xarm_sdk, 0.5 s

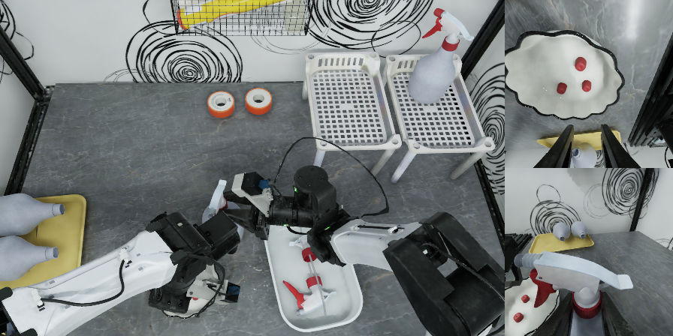R 324 48 148, 16 97 -17, 99 -17 -1, 31. L 181 147 92, 4 27 -96, -99 17 1, 31. Camera 6 1 845, 50 -1 -87, -2 -100 0
right.set_servo_cartesian([324.4, 47.8, 148.0, -177.4, -80.2, 77.8])
right.set_gripper_position(291)
left.set_servo_cartesian([180.9, 146.8, 91.9, 179.7, 15.7, -100.0])
left.set_gripper_position(295)

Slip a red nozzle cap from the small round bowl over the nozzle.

right.set_servo_cartesian([324.1, 47.7, 148.0, -177.0, -80.3, 77.4])
right.set_gripper_position(230)
left.set_servo_cartesian([183.8, 140.3, 63.5, 180.5, 14.8, -99.8])
left.set_gripper_position(289)
